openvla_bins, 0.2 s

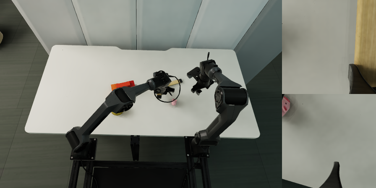R 356 -24 1012, 20 50 84, 82 -55 14, 60. L 118 -10 1101, 0 31 95, 99 13 -4, 28. Camera 1021, 2 -47 -88

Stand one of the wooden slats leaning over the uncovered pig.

128 128 128 128 128 128 150 128 128 128 128 128 128 41
